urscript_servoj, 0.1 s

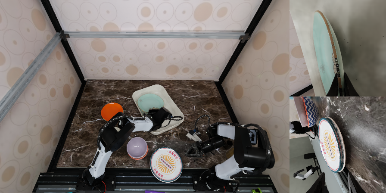R joints -6 91 34 -67 -52 -40, 129 -189 58, -23 83 -51, 12 -49 -86, 40. L joints -49 123 75 -2 -41 51, 413 -4 46, 81 6 -58, -57 -6 -82, 9. Camera -125 52 874, 63 0 -77, 1 -100 0
servoj([-0.1131, 1.5926, 0.5991, -1.1649, -0.9025, -0.6899]) # right
rq_move(146) # right
servoj([-0.8478, 2.1411, 1.3133, -0.0365, -0.7105, 0.8973]) # left
rq_move(231) # left

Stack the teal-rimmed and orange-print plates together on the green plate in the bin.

servoj([-0.1182, 1.5817, 0.5748, -1.1797, -0.9479, -0.7371]) # right
rq_move(143) # right
servoj([-0.8482, 2.1997, 1.2742, -0.0623, -0.6980, 0.8876]) # left
rq_move(255) # left
